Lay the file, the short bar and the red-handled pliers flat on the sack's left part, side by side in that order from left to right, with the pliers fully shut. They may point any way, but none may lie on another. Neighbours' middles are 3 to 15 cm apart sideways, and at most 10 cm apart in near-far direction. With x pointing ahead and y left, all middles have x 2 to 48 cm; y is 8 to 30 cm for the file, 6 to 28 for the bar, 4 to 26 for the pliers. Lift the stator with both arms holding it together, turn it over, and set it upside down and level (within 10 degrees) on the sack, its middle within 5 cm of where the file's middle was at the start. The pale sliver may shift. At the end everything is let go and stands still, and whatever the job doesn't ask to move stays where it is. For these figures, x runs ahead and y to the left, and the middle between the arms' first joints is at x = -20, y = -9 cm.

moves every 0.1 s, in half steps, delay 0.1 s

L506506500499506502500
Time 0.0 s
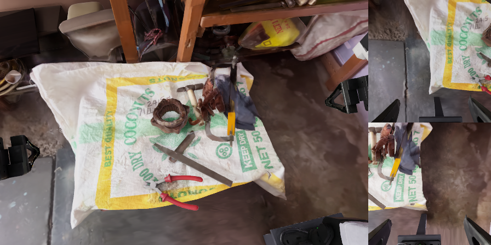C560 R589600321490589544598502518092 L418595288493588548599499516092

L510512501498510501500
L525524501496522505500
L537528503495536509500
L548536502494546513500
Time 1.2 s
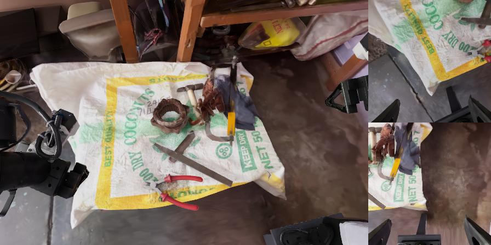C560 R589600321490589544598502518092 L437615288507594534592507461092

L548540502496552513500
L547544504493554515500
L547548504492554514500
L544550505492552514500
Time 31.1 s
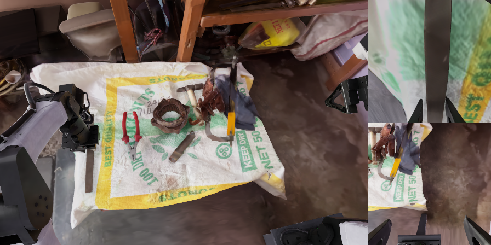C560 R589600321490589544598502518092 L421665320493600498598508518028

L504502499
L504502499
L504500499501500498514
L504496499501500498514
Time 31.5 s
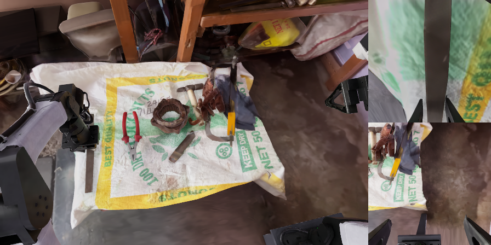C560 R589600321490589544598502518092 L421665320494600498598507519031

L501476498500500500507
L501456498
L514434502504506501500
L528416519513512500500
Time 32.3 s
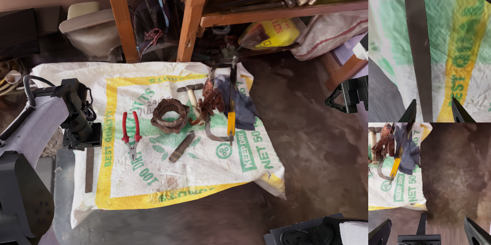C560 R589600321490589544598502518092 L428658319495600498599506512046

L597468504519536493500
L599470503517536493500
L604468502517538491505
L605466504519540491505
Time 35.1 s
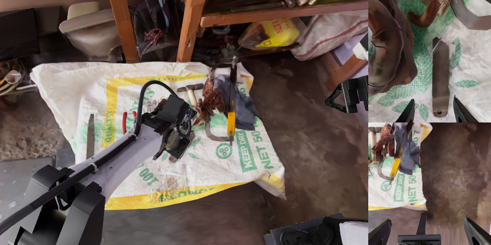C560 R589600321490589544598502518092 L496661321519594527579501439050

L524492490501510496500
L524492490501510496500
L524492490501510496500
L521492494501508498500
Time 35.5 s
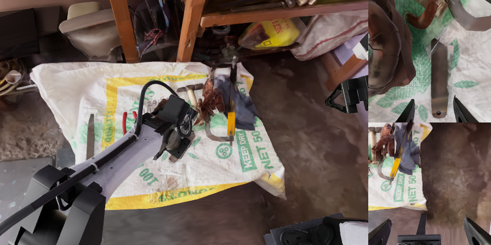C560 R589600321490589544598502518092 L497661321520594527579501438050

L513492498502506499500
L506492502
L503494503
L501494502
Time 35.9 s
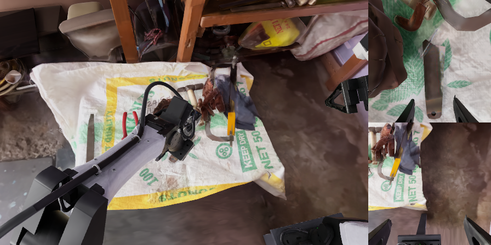C560 R589600321490589544598502518092 L499661320521594526577500436050

L501494502
L501494502
L501494502
L501494502
L499494502
L499494502
L499494502
L499494502
L499496502
L499496502
L499496502
L500496500
L500496500
L499496502
L499500502
L501504502502500499500
L501512504505502497500
L498522499
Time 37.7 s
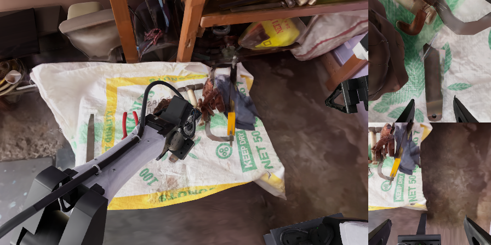C560 R589600321490589544598502518092 L500661321523593528576501435050

L495534490
L493538489498502501500
L493540489
L490542484493500502500
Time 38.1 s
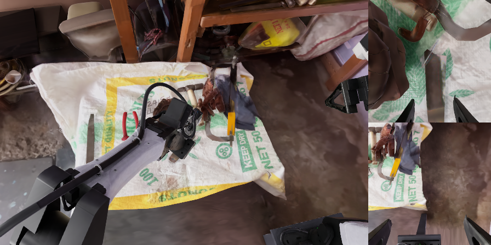C560 R589600321490589544598502518092 L500662323525592532576502435050

L492540485493500504500
L491542487493500504500
L491546487493500504500
L490548484491500503500
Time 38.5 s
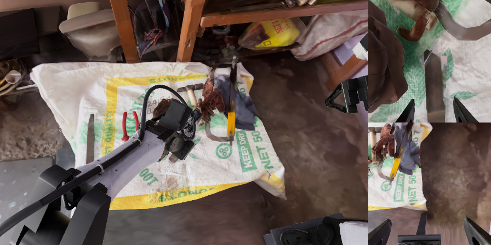C560 R589600321490589544598502518092 L501664323525591533576503435050

L491546483490500505500
L490544484488500505500
L490542484490500505500
L490542484490500505500
L490542484490500505500
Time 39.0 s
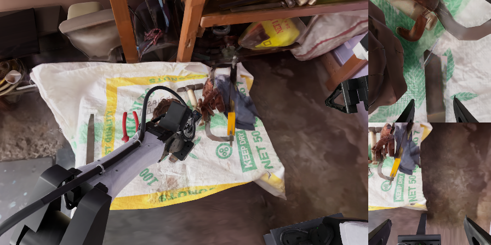C560 R589600321490589544598502518092 L500664323525591533576503435050

L491538487491500503500
L495526490493500502500
L497512497
L499506498
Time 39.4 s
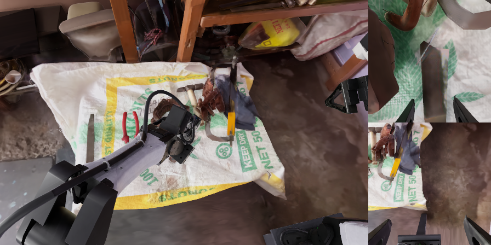C560 R589600321490589544598502518092 L500669321524592530576502435050

L499506498
L499506498
L499506498
L499506496
L501504496
L499504496
L499504498
L499504498
L499504498
L499504498
L501504496
L501504498
L499504498
L499504498
L501504498
L501504498
L499504498498500501460
L499502498499500502460
L493502502501498504468
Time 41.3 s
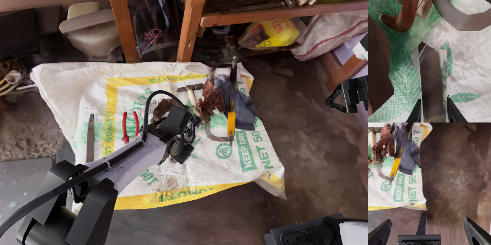C560 R589600321490589544598502518092 L501669321526592529575499434032

L491502502501498504468
L491498503501498504468
L493494502
L495470503
L497444503
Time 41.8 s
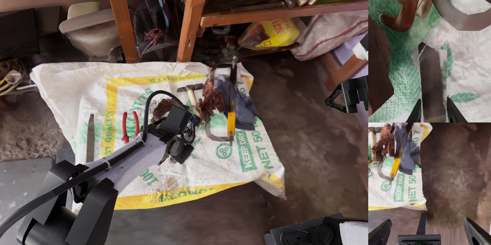C560 R589600321490589544598502518092 L501669320526592528575499434032

L498422506
L504402516509498498490
L509406526516498494490
L514412536521498492490
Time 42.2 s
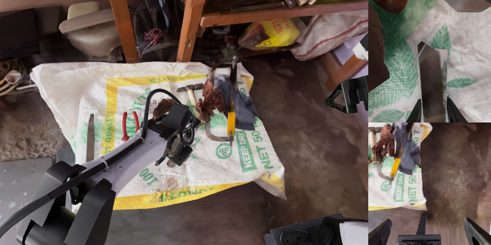C560 R589600321490589544598502518092 L498668316520596519575497434032

L516414538524498490490
L515414540524498490490
L516414538524498490490
L516414538524498488490
L515420534522500490490
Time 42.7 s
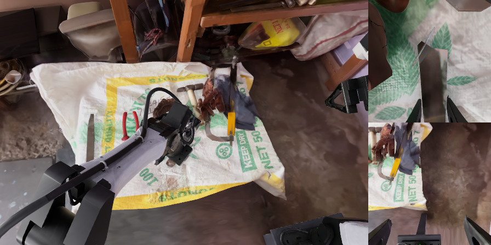C560 R589600321490589544598502518092 L498666317520596521575498434032

L513438527517500491490
L508466515510500495490
L501494502
L500506500
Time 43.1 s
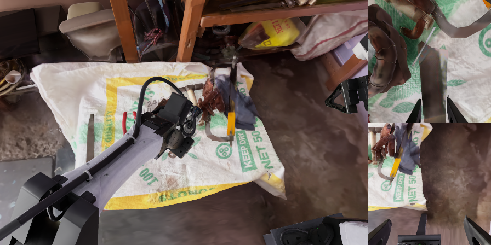C560 R589600321490589544598502518092 L500656321524593529575501434032

L500506500
L500506500
L501506498
L501506498
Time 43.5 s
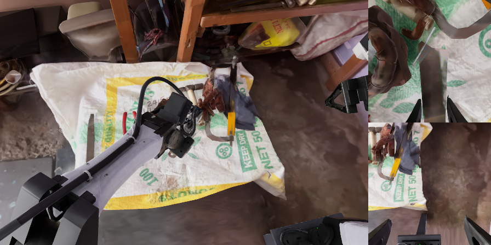C560 R589600321490589544598502518092 L500656321524592529575501434032

L499506498
L499506498
L499506498
L499506498
L499506498
L499506498
L499506498
L499506498
L499506498
L499506498
L489496486
L479488473498498501490
L458464446500496500490
L440432428504494499490
L430420435507488498490
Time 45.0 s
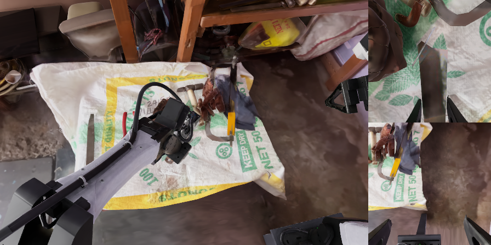C560 R589600321490589544598502518092 L496656314523594527575500434032

L424430452507484498490
L436462470502484501490
L429492487497476503490
L421508506497468503490
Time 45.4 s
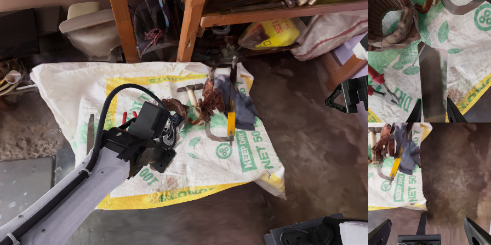C560 R589600321490589544598502518092 L486646308522592532579502439032

L424510509497468503490
L423508514499464502490
L423504521501464502490
L427504522501464502490
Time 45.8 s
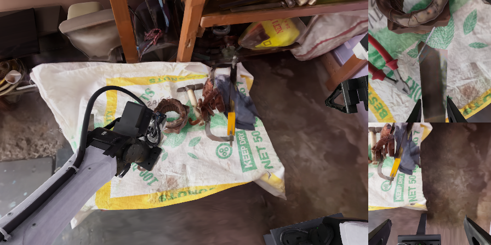C560 R589600321490589544598502518092 L475649310515593533588502452032

L422506523501462502490
L420514524501460502490
L425518519499464504490
L421524518496462505490
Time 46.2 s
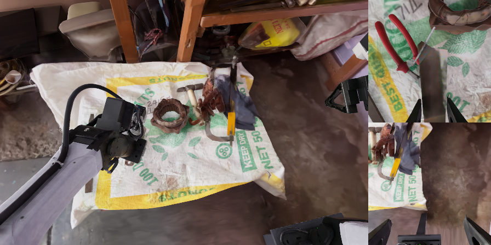C560 R589600321490589544598502518092 L463648315508592537595504469032

L419530520494462505490
L425528521495464503490
L422524525497462503490
L420518530499460504490
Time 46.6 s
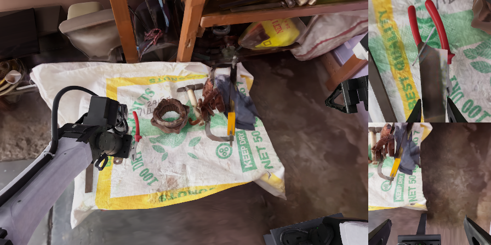C560 R589600321490589544598502518092 L451653318500593536599505486032

L426512532501464504490
L433514534503466503490
L445516531505472504490
L457516527503476503490
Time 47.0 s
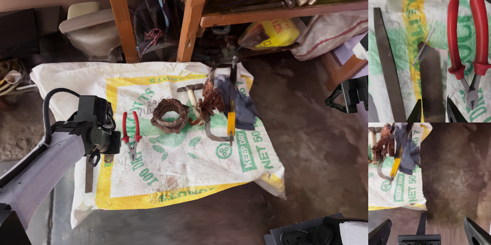C560 R589600321490589544598502518092 L440657321493594534600507502032

L470522518501484502490
L481522515502488501490
L486522511502492501490
L487526502498492501490
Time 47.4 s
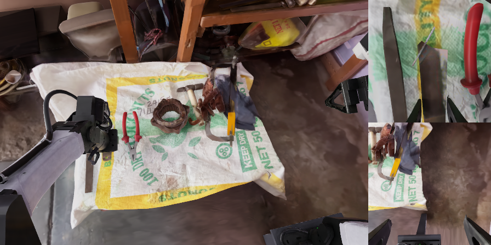C560 R589600321490589544598502518092 L437660324490593536599507508032

L489530497496494501490
L488530490495494503490
L488530490495494503490
L488530490495494503490
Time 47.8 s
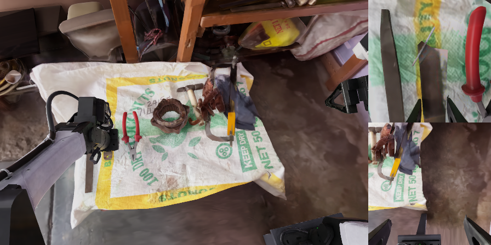C560 R589600321490589544598502518092 L437662325490592537599507509032

L488532490494494500490
L489530488494494500490
L489524488494494500490
L491518489496494501490
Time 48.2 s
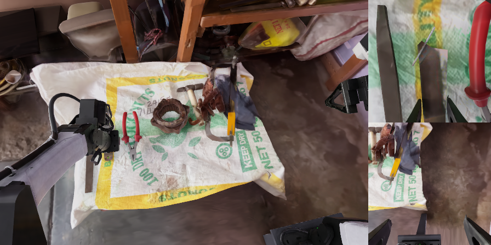C560 R589600321490589544598502518092 L436664325490593537599507509032

L490516491496494501490
L490516491496494501490
L491516489496494501490
L491516489496496501490
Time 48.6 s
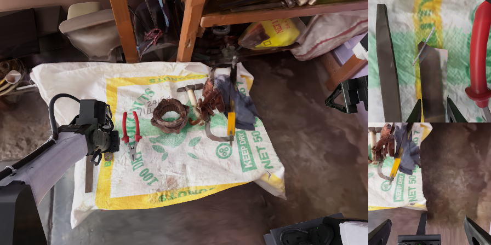C560 R589600321490589544598502518092 L436664325490592537599507510032

L493516489495496503490
L493514489493498502490
L494514492493498502490
L494512492
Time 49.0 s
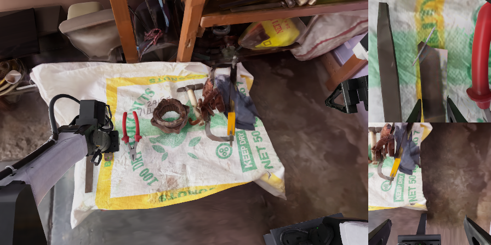C560 R589600321490589544598502518092 L436665325489592537599507511032

L496508493
L497504495
L497504495
R487508502499502502494 L497504497
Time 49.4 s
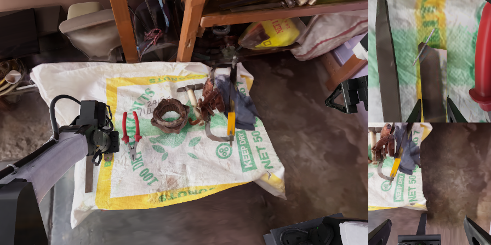C560 R589600321490589544598502518092 L436665325489593536599507511032

R473514507499504502494 L497502497
R451528510499508504492 L497502497498500499508
R438536513498514506494 L497502497
R439538509496520505500 L497502497
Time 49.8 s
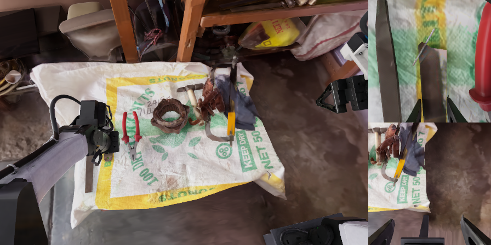C560 R582603323488589544598504520082 L436665325489593536599507511032

R441536509498524508494 L497502497500500500514
R440538511498526508494 L497500497500500500513
R438544513496526507500 L495498496499498502508
R459534511495522503500 L489500495
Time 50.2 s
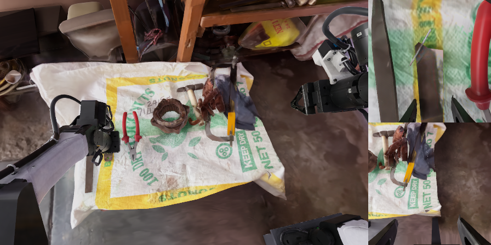C560 R570608325487589544599508515075 L437665325491593536599506511045

R458540515495522503494 L492486498
R451542519497522503494 L497474497
R436550518496522505500 L498464499
R459542513495520503500 L500462506
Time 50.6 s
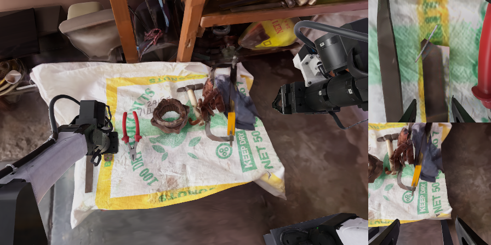C560 R560613327486588545599511508070 L435665324488594533599508512045

R459540513495520503494 L510446516507504498500
R449540516497520503494 L518428524509506497500
R432548517497520503500 L523412536514508494500
R455542512496518501500 L524416545519508493500
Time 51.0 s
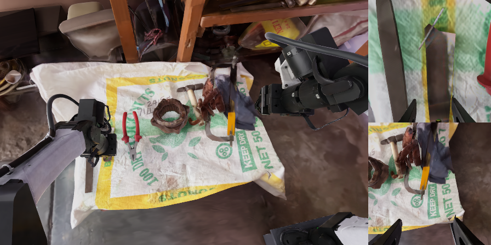C560 R549619330486589544599515501064 L434663320488596525599510512046

R457542512496520501494 L541416552520516487500
R451542517499520502494 L558418557518522482500
R434548520499520504500 L575414564517528478500
R454538513498516501500 L567430556516524480500
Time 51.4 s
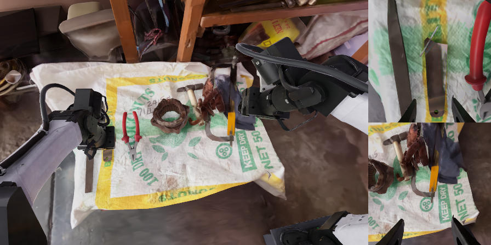C560 R541624331487589543598517495059 L436657324491596527599507509046

R454534515499518502494 L578444553513528479500
R444528521503518505494 L589446552509532476500
R428534524502518507500 L600438563512534472500
R448524522503516505500 L585442552513530477500
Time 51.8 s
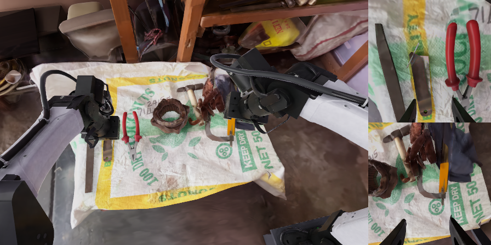C560 R532631332488590541598518489053 L442652330500596527600500501046

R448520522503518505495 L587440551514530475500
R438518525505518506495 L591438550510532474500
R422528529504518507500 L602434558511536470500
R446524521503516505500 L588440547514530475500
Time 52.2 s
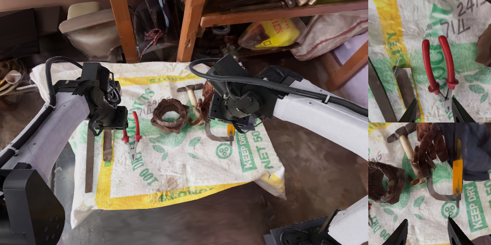C560 R522636335488590541596521483049 L450648335511596525599491491046

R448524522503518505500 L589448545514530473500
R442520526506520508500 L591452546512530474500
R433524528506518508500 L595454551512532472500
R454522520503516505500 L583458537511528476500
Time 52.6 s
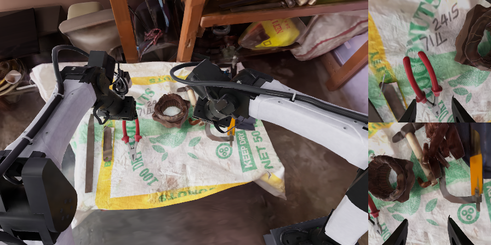C560 R512642338487590541594524476049 L459646342522595522596482481046

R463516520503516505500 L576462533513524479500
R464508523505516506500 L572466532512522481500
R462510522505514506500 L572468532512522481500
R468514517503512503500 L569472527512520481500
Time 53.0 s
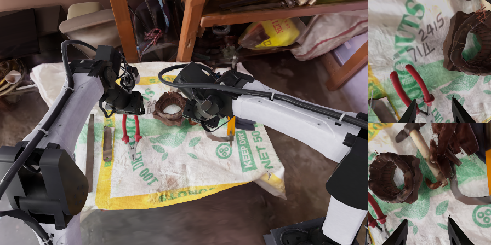C560 R507644340487590541592526471049 L463646346528594521594477476046

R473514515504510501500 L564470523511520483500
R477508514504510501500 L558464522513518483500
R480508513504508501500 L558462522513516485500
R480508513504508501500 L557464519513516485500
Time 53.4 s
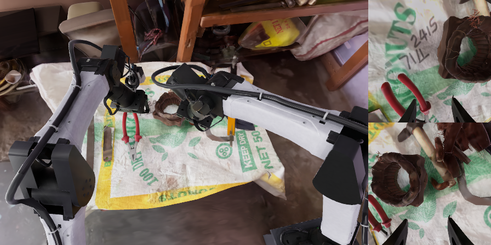C560 R503646341487590541590528467049 L466648348531593519593474473046

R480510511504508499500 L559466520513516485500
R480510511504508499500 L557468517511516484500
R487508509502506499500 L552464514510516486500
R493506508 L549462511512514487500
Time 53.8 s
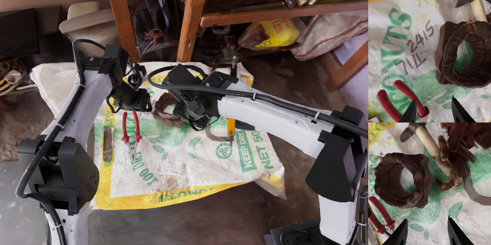C560 R501647342487590542589529465049 L468649350533592518592473471046

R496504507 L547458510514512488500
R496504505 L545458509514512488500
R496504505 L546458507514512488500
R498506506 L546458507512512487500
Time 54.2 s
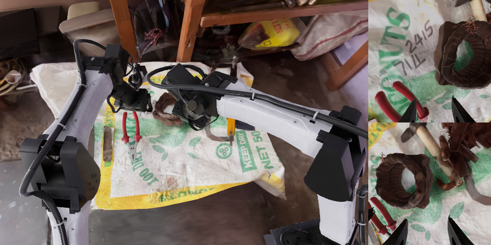C560 R500647343486590542589530465049 L469650351534592518591472470046

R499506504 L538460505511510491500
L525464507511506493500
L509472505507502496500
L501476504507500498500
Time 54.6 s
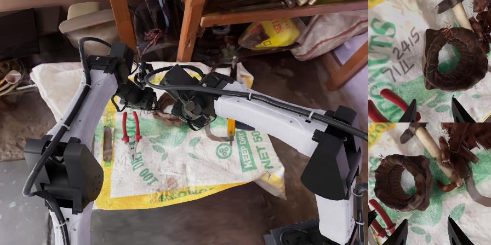C560 R500648343488590543589529464049 L474648351539590519588469465046

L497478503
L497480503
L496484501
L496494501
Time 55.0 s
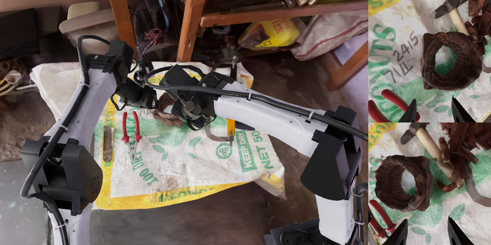C560 R500648343488589543589529464049 L474645351540589521588469464046

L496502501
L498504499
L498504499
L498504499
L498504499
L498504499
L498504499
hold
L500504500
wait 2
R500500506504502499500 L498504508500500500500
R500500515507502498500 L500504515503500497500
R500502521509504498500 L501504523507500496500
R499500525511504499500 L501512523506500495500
